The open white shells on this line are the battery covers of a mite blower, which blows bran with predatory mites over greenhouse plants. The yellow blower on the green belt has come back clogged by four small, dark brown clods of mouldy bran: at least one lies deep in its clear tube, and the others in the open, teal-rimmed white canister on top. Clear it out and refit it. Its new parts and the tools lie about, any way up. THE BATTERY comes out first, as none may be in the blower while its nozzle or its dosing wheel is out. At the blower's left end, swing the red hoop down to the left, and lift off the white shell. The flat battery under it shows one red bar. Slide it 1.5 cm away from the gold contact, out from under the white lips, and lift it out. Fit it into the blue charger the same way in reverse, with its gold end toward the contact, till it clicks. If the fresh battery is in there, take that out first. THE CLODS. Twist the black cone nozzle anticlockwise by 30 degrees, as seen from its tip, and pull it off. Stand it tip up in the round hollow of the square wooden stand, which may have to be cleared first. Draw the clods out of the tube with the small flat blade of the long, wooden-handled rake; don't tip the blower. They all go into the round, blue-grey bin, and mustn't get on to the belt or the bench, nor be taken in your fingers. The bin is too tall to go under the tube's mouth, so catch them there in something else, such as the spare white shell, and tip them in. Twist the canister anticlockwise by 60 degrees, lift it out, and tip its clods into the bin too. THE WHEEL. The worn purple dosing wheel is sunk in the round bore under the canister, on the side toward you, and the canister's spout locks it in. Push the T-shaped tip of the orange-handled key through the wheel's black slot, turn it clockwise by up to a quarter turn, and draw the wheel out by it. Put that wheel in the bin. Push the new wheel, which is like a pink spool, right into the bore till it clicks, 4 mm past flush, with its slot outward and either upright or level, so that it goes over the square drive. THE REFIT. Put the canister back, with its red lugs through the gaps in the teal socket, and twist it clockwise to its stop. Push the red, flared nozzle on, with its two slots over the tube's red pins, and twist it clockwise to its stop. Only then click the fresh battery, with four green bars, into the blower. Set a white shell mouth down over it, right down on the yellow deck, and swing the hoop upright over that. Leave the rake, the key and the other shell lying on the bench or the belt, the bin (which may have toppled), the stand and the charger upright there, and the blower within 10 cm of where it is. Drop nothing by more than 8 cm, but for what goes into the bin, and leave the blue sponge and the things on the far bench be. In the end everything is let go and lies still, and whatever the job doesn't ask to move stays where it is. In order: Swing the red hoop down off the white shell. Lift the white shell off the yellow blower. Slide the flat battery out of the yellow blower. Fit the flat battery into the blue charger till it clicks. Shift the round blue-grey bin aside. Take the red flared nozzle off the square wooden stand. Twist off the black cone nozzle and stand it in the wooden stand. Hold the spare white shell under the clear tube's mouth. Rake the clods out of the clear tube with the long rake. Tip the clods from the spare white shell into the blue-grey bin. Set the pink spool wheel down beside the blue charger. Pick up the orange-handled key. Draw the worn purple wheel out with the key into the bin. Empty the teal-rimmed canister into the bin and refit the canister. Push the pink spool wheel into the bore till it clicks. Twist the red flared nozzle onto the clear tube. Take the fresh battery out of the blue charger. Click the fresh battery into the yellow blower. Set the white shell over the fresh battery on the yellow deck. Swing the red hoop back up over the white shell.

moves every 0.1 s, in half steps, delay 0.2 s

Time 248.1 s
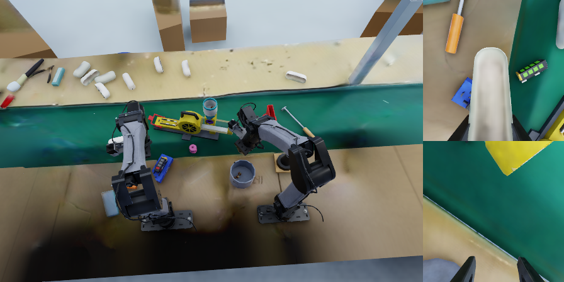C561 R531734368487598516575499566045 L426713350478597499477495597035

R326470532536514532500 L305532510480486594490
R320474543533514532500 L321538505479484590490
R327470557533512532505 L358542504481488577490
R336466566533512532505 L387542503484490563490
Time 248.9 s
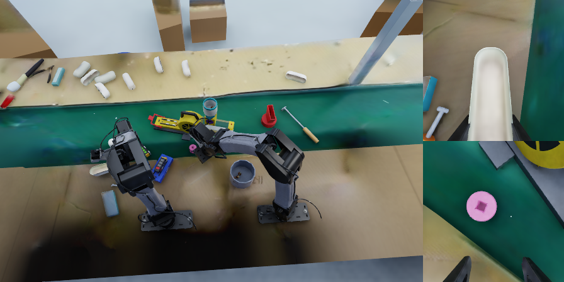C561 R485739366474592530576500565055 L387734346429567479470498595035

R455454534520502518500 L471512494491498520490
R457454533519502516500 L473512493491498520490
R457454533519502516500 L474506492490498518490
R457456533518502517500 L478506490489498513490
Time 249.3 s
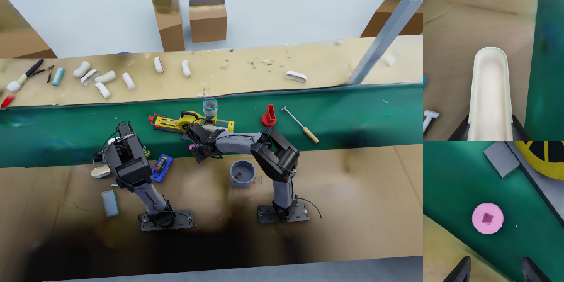C561 R483740367474591531576499565055 L386739346428567479470498595035

R461460528516502516500 L482506490488498512490
R474474518512500512500 L482506490487498510490
R485484509507500508500 L482506490487498510514
R493490504 L482504490489498509514
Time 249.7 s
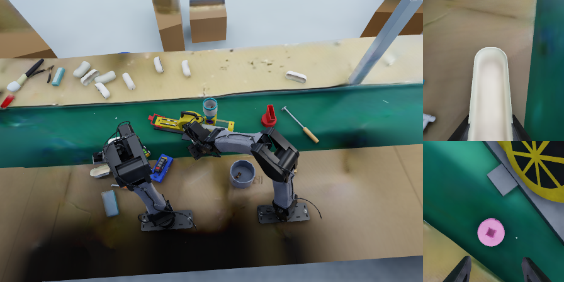C561 R479736370470588537577500564055 L385739346426564479470497595035

R498494504 L483504491489498509512
R498496501 L484496493492498510500
L486490497496498512500
L488488500497498511500
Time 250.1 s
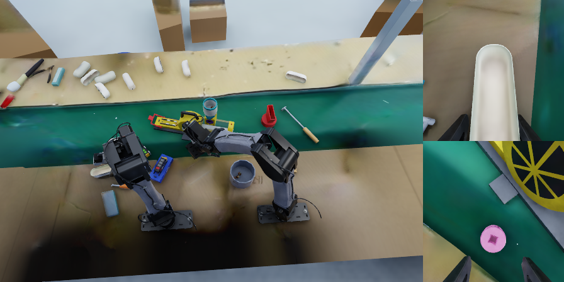C561 R477735371468586539577500564055 L385741345427564476470501595048

L493492500500498507500
L496494500
hold
hold
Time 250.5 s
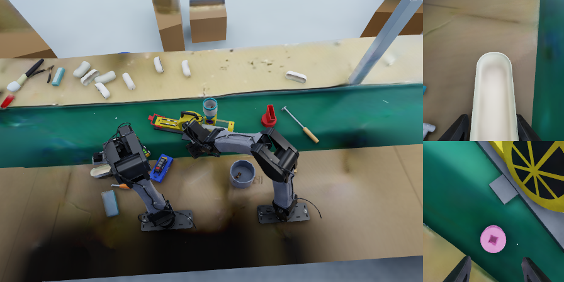C561 R477735371468586539577500564055 L383740345424560475469501595048

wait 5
R490508506502500503500
R480518514503500505500
R475536520
R473560521
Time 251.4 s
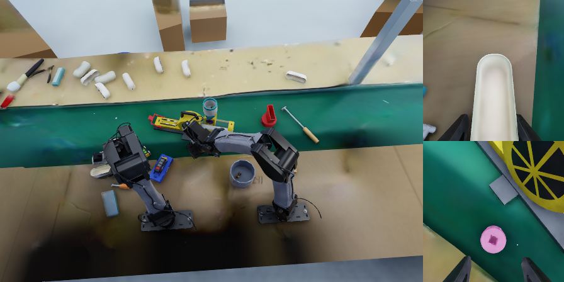C561 R477734371467586539577500564055 L383740345424560475469501595048

R483576515496500498500
R493576511494500494500
R497552507
R496532505
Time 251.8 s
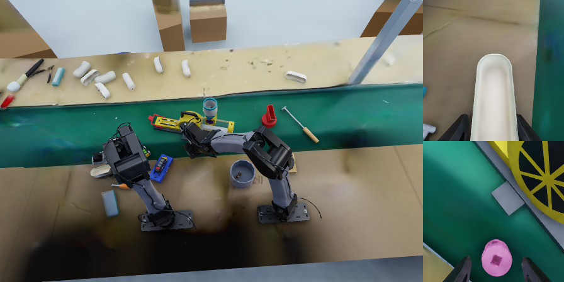C561 R474739374466585540577500564055 L383740345424560475469501595048

R497520502
R497520502
R500520500
R500522500
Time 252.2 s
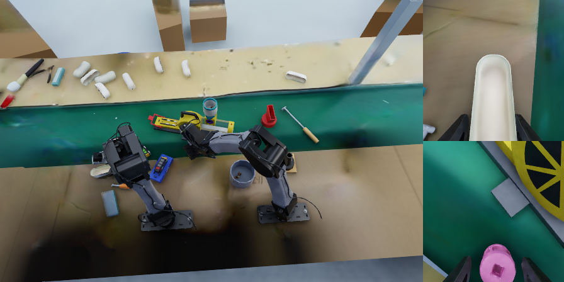C561 R473743374467586540577500564055 L383740345424560475469500595048

R502520499
R502516499
R502508499
hold
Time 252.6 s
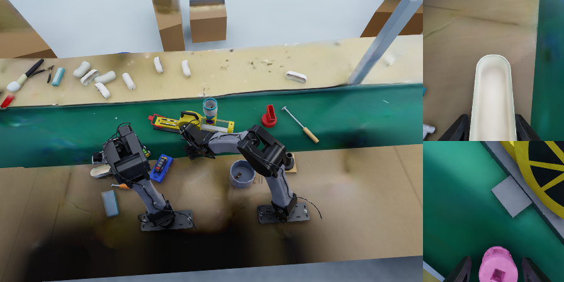C561 R473745374467586539577500564055 L383740345424560475469500595048

hold
hold
hold
R503502501500500500460
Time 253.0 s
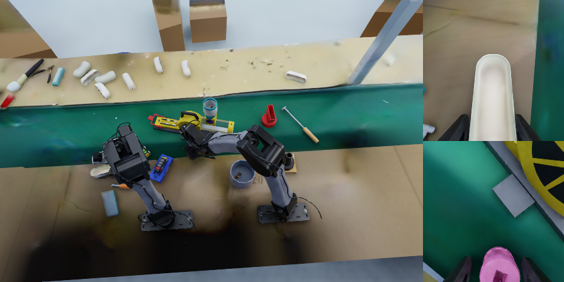C561 R473746374467586539577501564055 L383740345424560475469500595048

R502502499500500500460
R502502499500500500466
R502502499499498498469
R502502499499498498469
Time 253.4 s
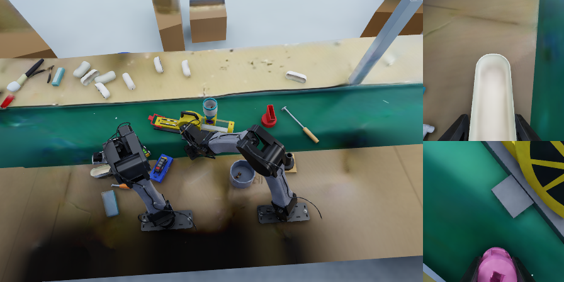C561 R473746374467586539577501564033 L383740345424560475469500595048

R502502499501500497469
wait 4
R507490496498500497490 L515490493496498498500
R511478491496500493490 L528480488493496497500
R508462490495500496490 L539466491493496497500
R502444492496500500490 L546460491491498496500
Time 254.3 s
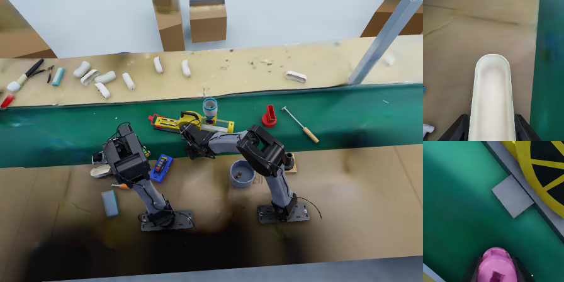C561 R473746374467586538577501564033 L383739345424560475468500595048

R492418491494502517490 L550458498491502496500
R485394490492504533490 L547460497489504497500
R479350492486508555490 L548460506487514494500
R480324494480512571490 L549460515487524489500
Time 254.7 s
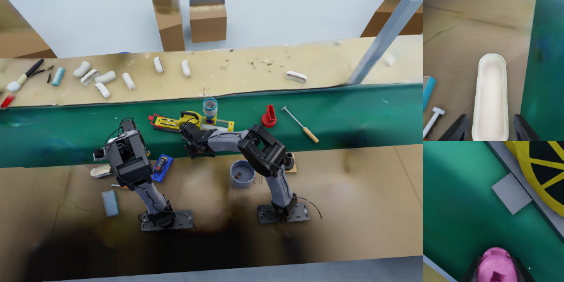C561 R473743374468588536577502564033 L387733347424561475468498595048

R491316493474512581490 L560452529489548486500
R498320489470512586490 L571446541488570479500
R506336487467510585490 L582444544489584478500
R509342488465508586490 L590454544489592478500
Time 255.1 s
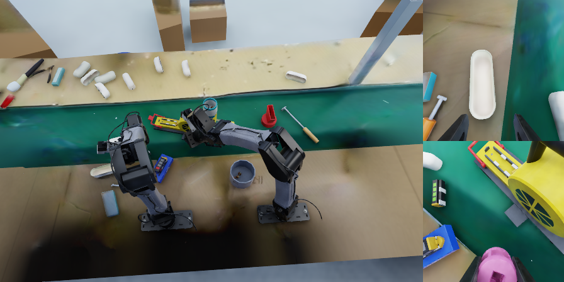C561 R471723376448578534577525559033 L392727351424562483476497597048

R515348491463506585490 L591464543489594481500
R522348494461504586490 L593466549492596484500
R531350493460502585490 L595464553498598485500
R537352492460498585490 L597462553502598487500
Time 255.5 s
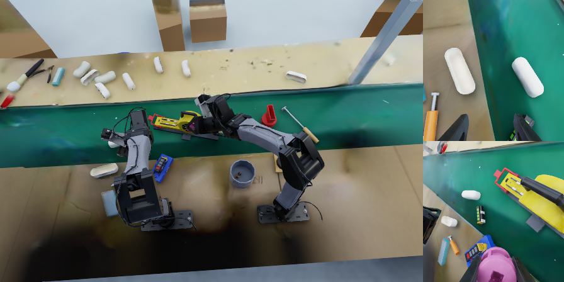C561 R476701379423556529563565542033 L405713359430569519521495598048

R545354494458496581490 L600460554504600491500
R551354495457494580490 L606456555508600493500
R555358495462492572490 L608450556511602496500
R559362493466490567490 L611438557517602497500
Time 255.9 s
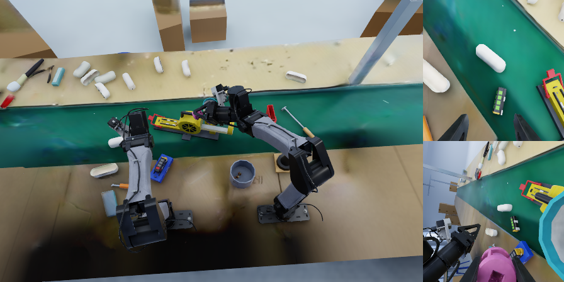C561 R483686384409531527537591519033 L417704364449572547559489580048

R549388492479492550490 L613426556522602498500
R540414490489494537490 L614418550528602500500
R523438479497494523490 L615418543528602500505
R512454474502492515490 L613418537531600500505
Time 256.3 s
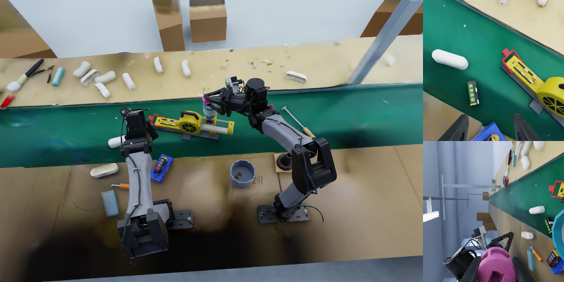C561 R492674389404511527512599501033 L429698369473571565584485552048

R509464472506492510490 L612418531531598500500
R507468473507494508490 L612426524531598500500
R508470474509496507490 L612434519529598499500
R508472474508496505490 L608442512528598497500
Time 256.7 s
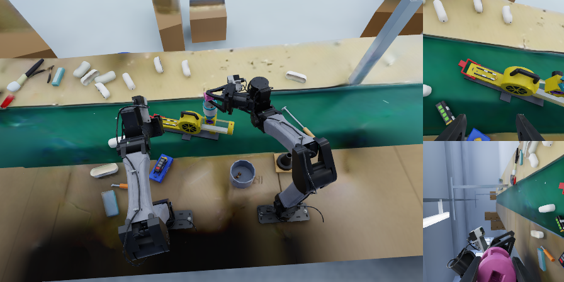C561 R493670390404505526504600497033 L445685374509561579598480504052

R508474479508496505490 L606444506530598496500
R505478485507498503490 L604442503531596493500
R503492493 L602442499534596491500
L600444496535594488500
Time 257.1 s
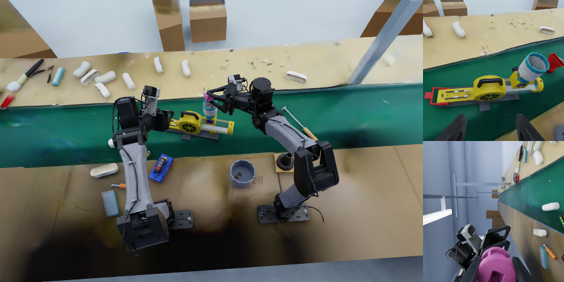C561 R494667387403502525502600499033 L456677377538552576592482466052

R498506501 L600450491537592487500
R499504503 L600452489537590485500
R499504503 L603456489536586483500
R499504503 L600460489533582480500
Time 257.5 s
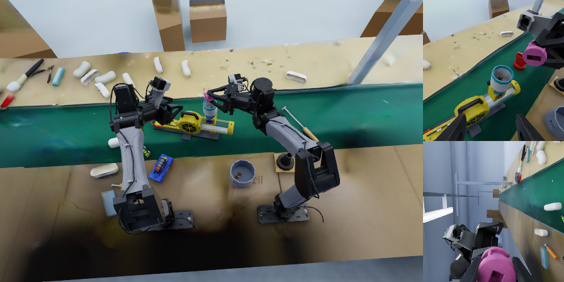C561 R495666386403501524501600501033 L468668380570539560568490428052

L583468494523566484500
R499504503 L564478499514550485500
L544488492506534487500
R499504503 L533496485500524488500
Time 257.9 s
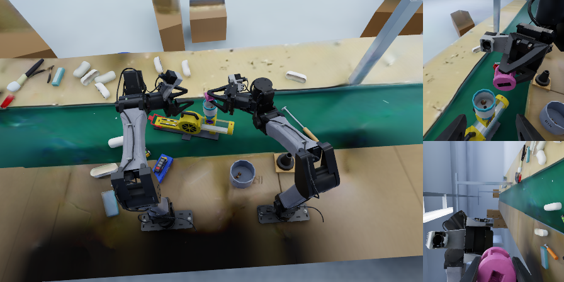C561 R495666386403501524501600501033 L480663383587530539541501409052

R499504503 L525498483497518488500
L523498484496516489500
L522498487496514489500
L522500487496514489500
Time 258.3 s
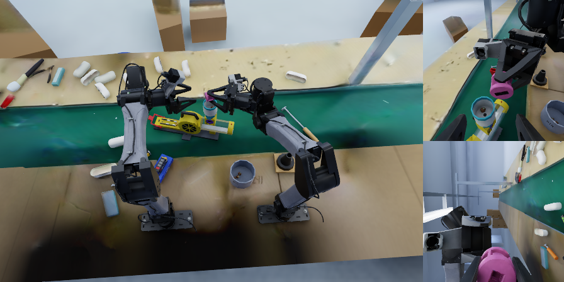C561 R495666386403501524501600501033 L482661383590528535535504406052

L519500489496512489500
L512500493495508491500
L504502495497504495500
hold
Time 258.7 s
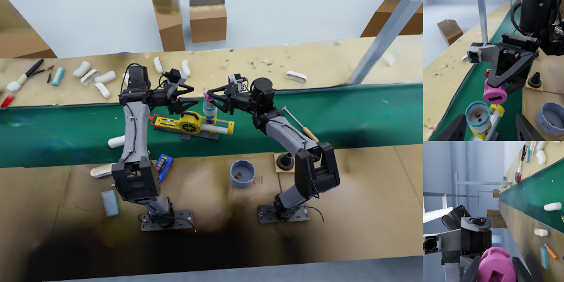C561 R495666386403501524501600501033 L484661382592526530531503405052

hold
hold
hold
L500504500
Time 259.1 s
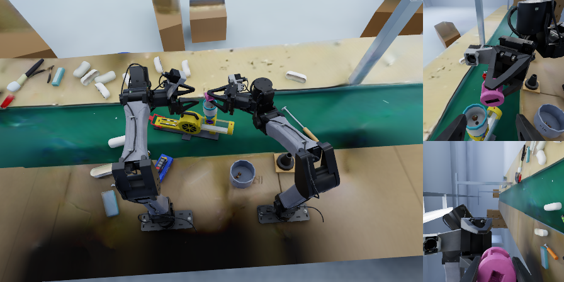C561 R495666386403501524501600501033 L484661382593524528529501404052

L500504500
hold
L500504500
hold
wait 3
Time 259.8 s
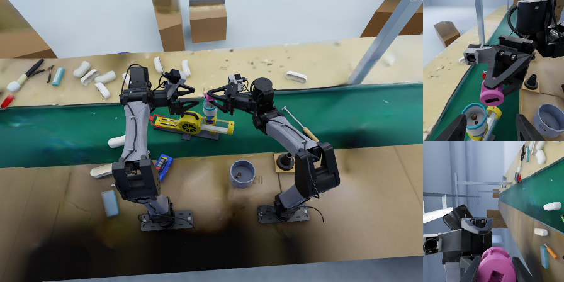C561 R495666386403501524502600501033 L484661382593524528529500404052

hold
L511498510500498500500
L521498523501496497500
L534502526
L540502527509496499500
L539500518510496501500
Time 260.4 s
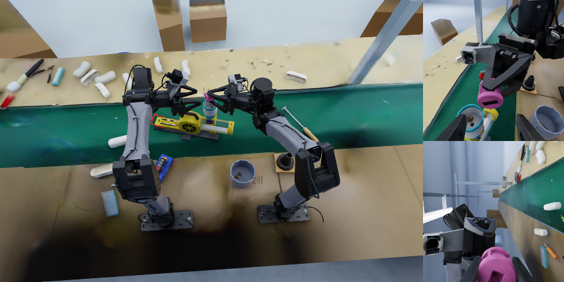C561 R495666386403501524502600501033 L487664382594524526528495404052

L534498510513498502500
L517490509513498502500
L504484511515496502500
L496478512515494502500
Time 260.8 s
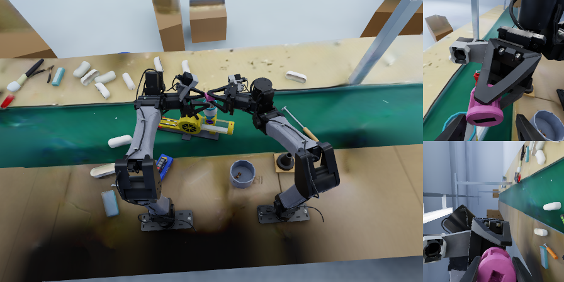C561 R495666386403501524502600501033 L494668383594524523526491404052

L496480509515496502500
L496482509514496503500
L497482507514496503500
L497482507513496502500
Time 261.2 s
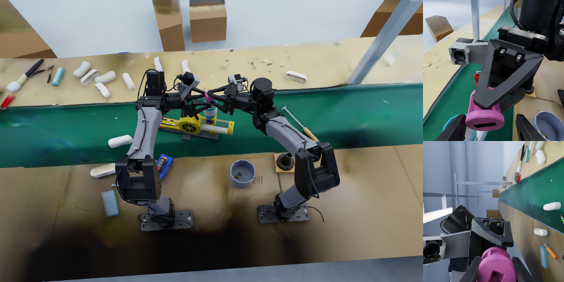C561 R495666386403501524502600501033 L495668383594524524527492404052

L498484504510498501500
L499490503
hold
hold
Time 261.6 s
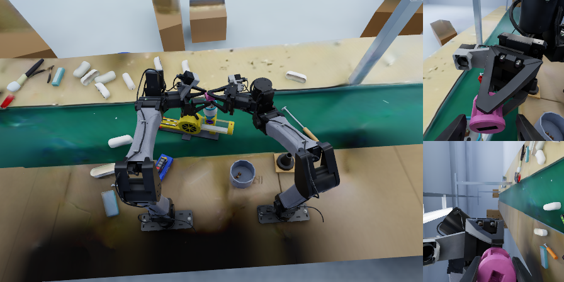C561 R495666386403501524502600501033 L494666384594523527528498404052

hold
hold
L499500503500500500460
L499500503500500500460
L500500500499500498467
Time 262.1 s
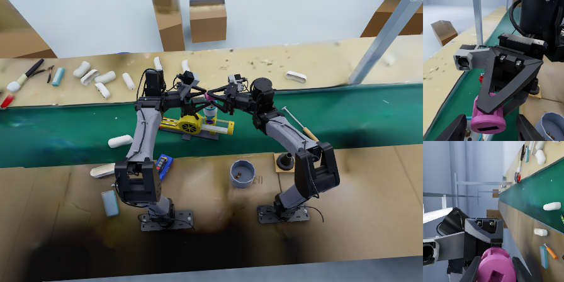C561 R495666386403502524502600501033 L494666384593523527528498404043

L502500499499502498468
L502500499499502498468
hold
hold
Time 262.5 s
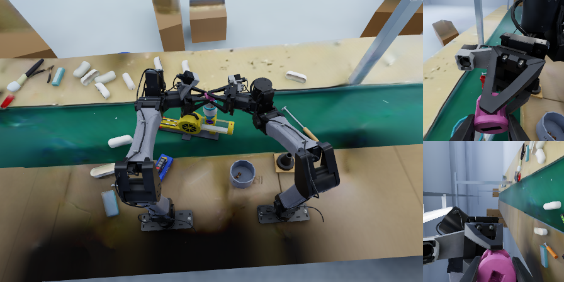C561 R494666386403502524502600501033 L494666384593524528529499404033

hold
hold
R501498502500500500522
R501498502500500500522
R500498500500500500519
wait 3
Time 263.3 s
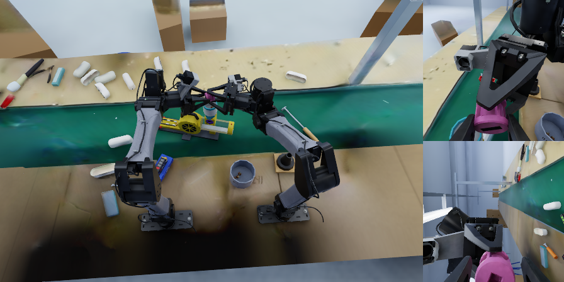C561 R495666386403502524502600501053 L494666384594523527528498404033

R517500490500496500500
R533500480500492500500
R553502475499494498500
R563504465497492499500
R561514454489492497500 L492532491493492516490
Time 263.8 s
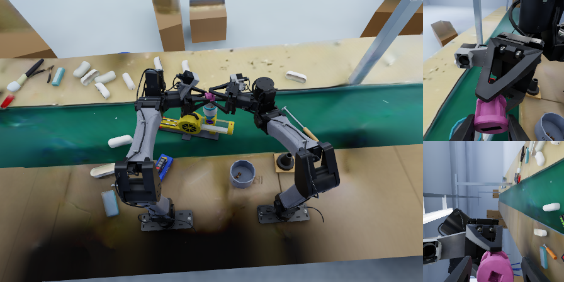C561 R497666388403501525502600501053 L494666384594523527528498404033

R553522449482490497500 L484560481485486530490
R540544439458490493500 L474596460476480549490
R530564426436488490500 L465618437469476565490
R515582405422486486500 L456626415466476576490
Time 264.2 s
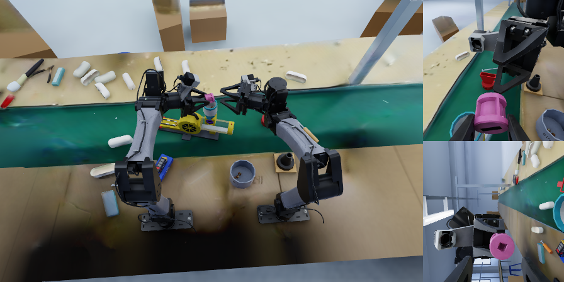C561 R507667386403503526503600497053 L494670384591529529531497405033

R505594387414486484500 L446630399465478582490
R500594383416486485490 L435628396463482585490
R497588383420486487490 L425628395461484586490
R493564404441486491491 L418622395459484588490
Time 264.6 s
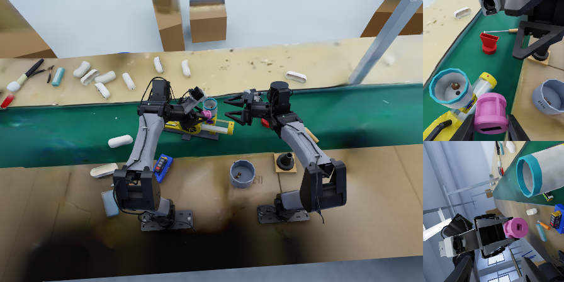C561 R510675377404517521509594466051 L490685375574559531541497409033

R493544422457488495500 L411616390459486588490
R496526446474490499500 L405604389461488586490
R498516457482492501500 L400596392461488586490
R499512463487494501500 L398592393462486584490
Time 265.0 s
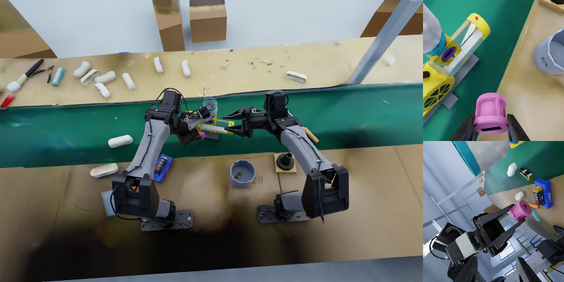C561 R509683368404526512516582445041 L483702364545586522546499411033

R499510463488494503500 L399586398462486584490
R499508463489494502500 L405586403463488583490
R498508466490494503500 L410586409465490582490
R500504472490494503500 L426586423467494569490
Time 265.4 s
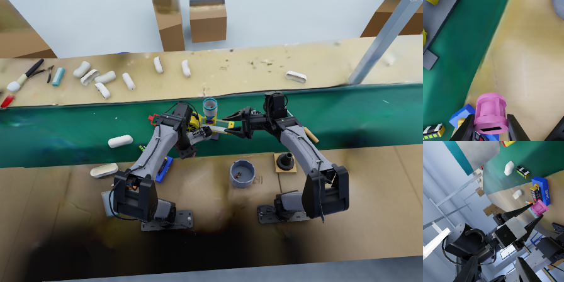C561 R509684367404527511516580443041 L475715353516598510547502412033

R499502482493494504500 L436578436471496557490
R498500489495496503500 L450562455482496539490
R499500494 L464554471490498527490
L470542481495500519490
